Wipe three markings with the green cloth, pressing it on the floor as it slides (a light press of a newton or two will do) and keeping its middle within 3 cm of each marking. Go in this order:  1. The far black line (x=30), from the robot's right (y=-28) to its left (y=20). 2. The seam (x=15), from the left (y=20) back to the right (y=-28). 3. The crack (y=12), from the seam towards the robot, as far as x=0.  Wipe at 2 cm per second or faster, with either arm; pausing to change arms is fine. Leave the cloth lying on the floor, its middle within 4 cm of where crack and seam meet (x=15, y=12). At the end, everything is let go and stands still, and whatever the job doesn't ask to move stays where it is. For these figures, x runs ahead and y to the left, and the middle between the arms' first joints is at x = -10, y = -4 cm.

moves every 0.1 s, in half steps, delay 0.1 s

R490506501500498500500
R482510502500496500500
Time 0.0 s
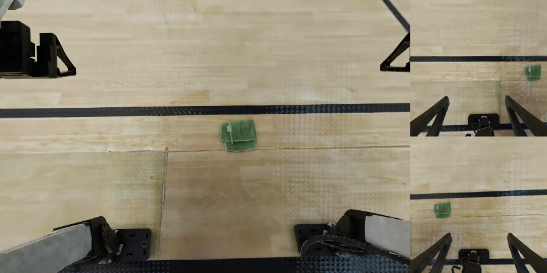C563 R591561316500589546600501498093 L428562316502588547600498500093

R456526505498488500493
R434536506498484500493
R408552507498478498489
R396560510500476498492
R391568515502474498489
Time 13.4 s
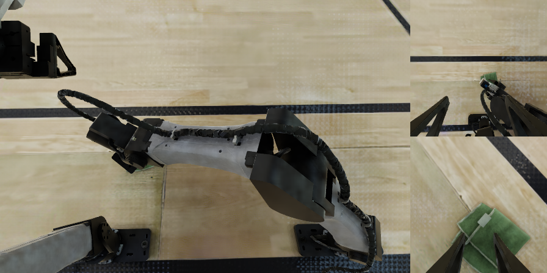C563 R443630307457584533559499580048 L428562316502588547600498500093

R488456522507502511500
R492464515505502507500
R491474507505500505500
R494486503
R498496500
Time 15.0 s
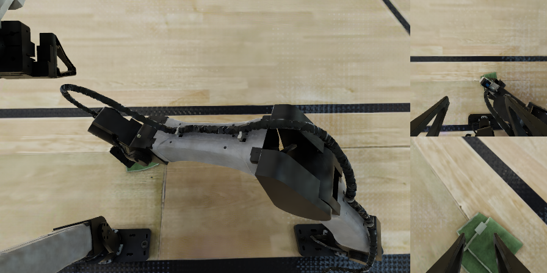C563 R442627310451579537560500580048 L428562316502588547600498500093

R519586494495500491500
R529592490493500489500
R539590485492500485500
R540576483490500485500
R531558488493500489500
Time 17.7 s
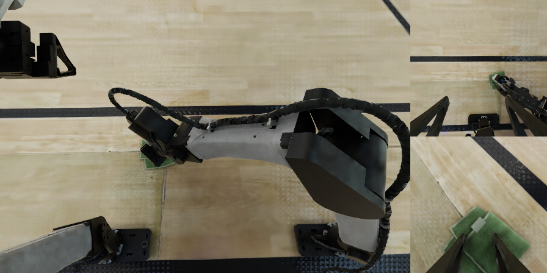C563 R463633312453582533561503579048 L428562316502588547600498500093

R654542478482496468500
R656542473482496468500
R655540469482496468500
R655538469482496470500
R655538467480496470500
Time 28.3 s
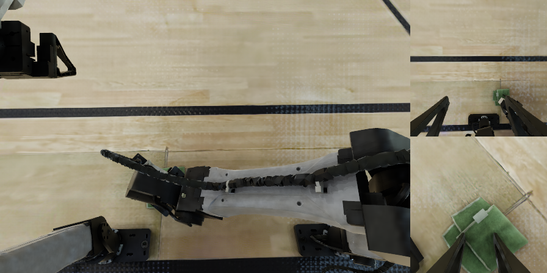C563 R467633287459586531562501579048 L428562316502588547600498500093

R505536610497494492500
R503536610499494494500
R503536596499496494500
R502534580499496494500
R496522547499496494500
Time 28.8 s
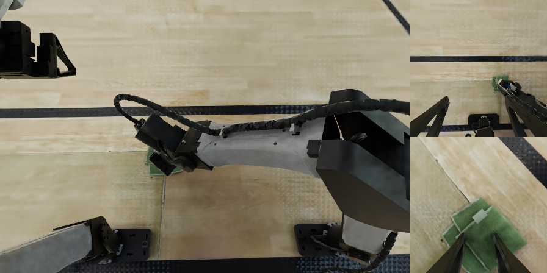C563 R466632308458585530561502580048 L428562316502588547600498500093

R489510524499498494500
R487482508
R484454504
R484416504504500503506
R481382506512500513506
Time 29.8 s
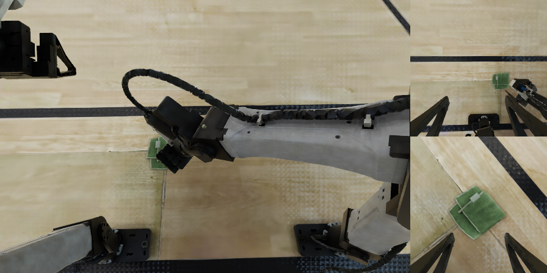C563 R479618304459585533560498580092 L428562316502588547600498500093

R468380504525500539500
R457402511520500534500
R455418513517500528500
R455426511515500528500
R455426511515500528500
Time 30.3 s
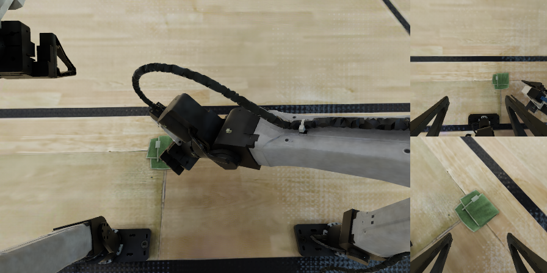C563 R480612303454581536560498580092 L428562316502588547600498500093

R455426511515500528500
R455426511515500528500
R459428511515500526500
R463438514513500523500
R471454513510500519500
R479470513506500513500
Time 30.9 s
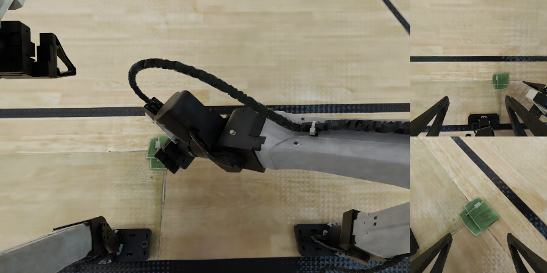C563 R476605304447575540560499580092 L428562316502588547600498500093

R489484507503500508500
R494492503
R498496502
hold
hold
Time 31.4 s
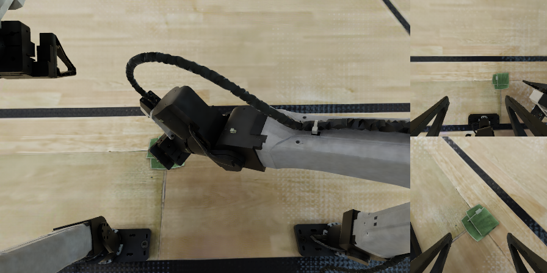C563 R475603305445572542560500580092 L428562316502588547600498500093

hold
hold
hold
hold
hold
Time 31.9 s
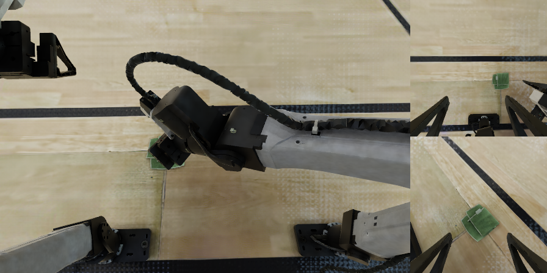C563 R475603305445572542560500580092 L428562316502588547600498500093

hold
hold
hold
hold
hold
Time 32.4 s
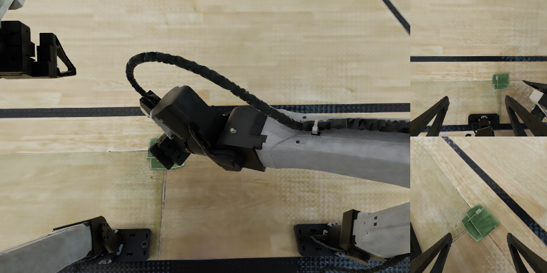C563 R474603305445572542560500580092 L428562316502588547600498500093

hold
hold
hold
hold
hold
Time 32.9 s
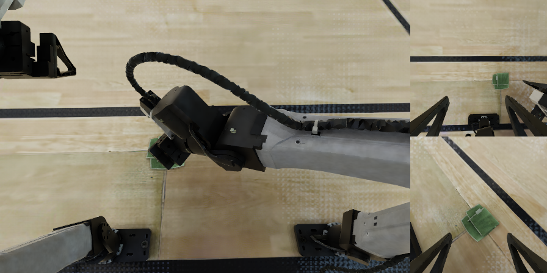C563 R474603305445572542560500580092 L428562316502588547600498500093

done
